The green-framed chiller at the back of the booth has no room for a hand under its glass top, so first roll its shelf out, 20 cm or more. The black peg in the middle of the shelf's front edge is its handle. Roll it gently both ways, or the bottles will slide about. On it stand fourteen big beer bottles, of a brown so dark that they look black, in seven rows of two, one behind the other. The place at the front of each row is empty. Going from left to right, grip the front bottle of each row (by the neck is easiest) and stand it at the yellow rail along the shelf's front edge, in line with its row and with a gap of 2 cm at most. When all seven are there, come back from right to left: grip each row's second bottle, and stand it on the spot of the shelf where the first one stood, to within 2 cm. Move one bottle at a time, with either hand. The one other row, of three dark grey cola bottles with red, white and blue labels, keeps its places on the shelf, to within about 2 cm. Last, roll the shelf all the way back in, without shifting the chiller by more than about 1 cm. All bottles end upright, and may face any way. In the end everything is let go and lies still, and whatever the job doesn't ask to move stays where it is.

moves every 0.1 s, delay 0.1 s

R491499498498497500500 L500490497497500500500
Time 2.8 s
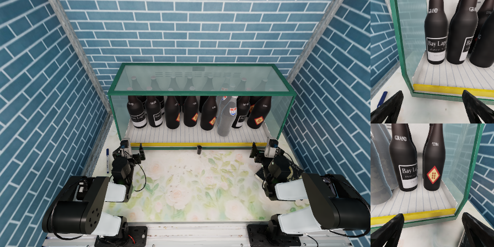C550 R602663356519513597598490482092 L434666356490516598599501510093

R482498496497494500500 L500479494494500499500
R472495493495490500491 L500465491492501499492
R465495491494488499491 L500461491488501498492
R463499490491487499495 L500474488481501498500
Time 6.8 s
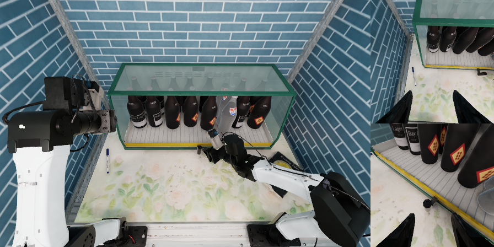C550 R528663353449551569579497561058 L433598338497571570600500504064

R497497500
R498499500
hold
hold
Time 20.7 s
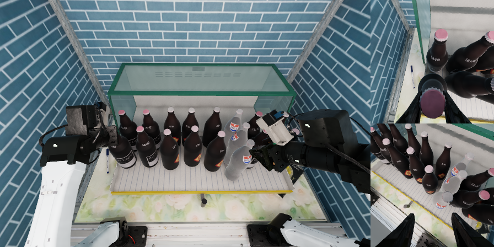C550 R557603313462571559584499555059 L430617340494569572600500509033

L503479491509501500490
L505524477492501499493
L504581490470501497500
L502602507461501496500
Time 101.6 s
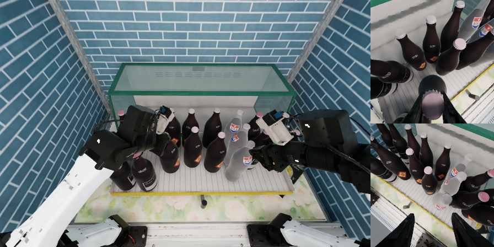C550 R557603314462571559583499555059 L484615330542569559581500442026

L511491494507505495490
L512495500506504495490
L514498504506503495490
L514500507505503496490
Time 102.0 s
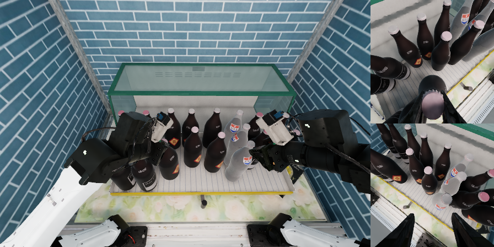C550 R557603314462571559583499555059 L483614323545569557579499438026

L515500507505503496490
L514498510506502495490
L514499510506502495490
L514499510506502495490
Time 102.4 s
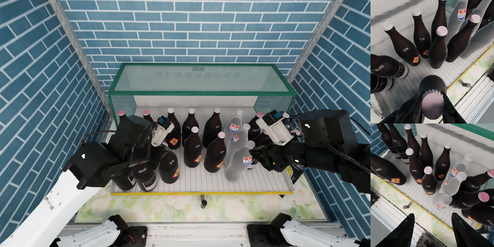C550 R557603314462571559583499555059 L483615321546569555577500437026

L514499512506502495490
L515498514506501495490
L514497516506501495490
L515496517507501495490
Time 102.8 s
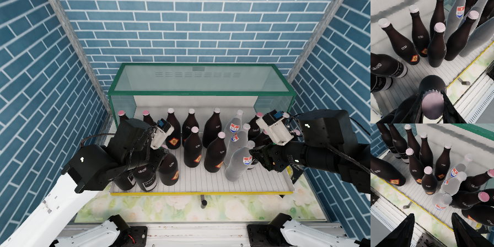C550 R557603314462571559583499555059 L483616319546570555576500436026

L514495517507501495490
L514495517507501495490
L514493517507501494490
L514488517508500493490
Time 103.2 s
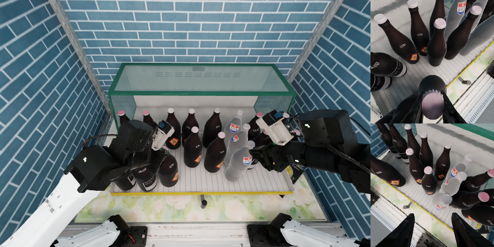C550 R557603314462571559583499555059 L483619319545571553576500436026

L514484516509500493490
L513481516509500493490
L512482515508500493490
L512483514508500494490
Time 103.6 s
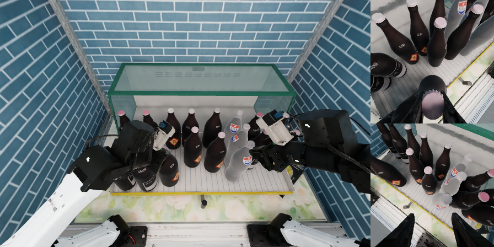C550 R557603314462571559583499555059 L484619320546570554576500436026

L511484513507500494490
L510483513508500494490
L510482512508500493490
L510481512508500493490
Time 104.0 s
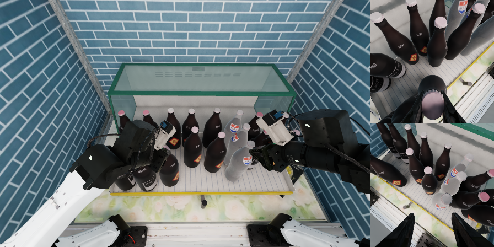C550 R557603314462571559583499555059 L484620320546571554576500436026

L510481511508500493490
L508486502508502493490
L507490494509504493490
L509497497506504495490
L510501502503503498490
L511503509501501500490
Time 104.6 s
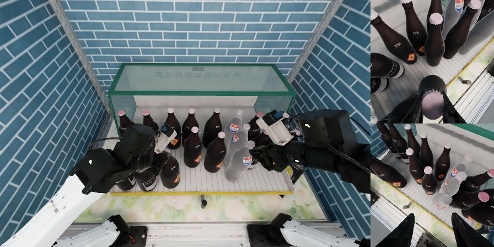C550 R557603314462571559583499555059 L485622318548571552574499433026

L512507513499501501490
L506512508498500502490
L499513502498500502490
L490523491494500506490
